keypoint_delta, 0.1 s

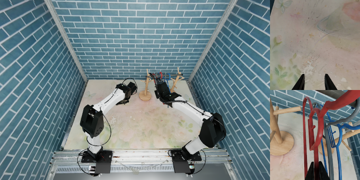R 223 663 552, 16 54 82, 92 -38 7, 7. L -116 718 472, -37 86 34, 90 24 37, 33. Camera 892, 1 77 64, 100 -2 0

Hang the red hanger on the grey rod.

R499504509504495502491501501 L500500500504501502496499498
